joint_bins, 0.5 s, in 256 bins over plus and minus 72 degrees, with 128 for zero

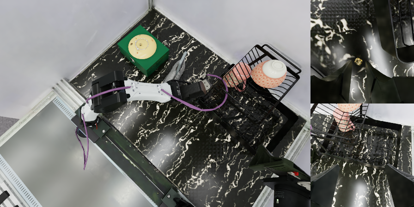R joints -3 62 73 -32 -14 -4, 335 -285 346, 92 19 -34, 20 -98 -2, 84. L joints -38 125 88 -18 -12 -16, 426 15 22, 58 -17 -79, -29 -96 -1, 24. Camera 149 -5 763, 18 16 -97, 67 -74 0

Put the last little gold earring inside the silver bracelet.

128 128 128 128 128 128 255 128 128 128 128 128 128 76
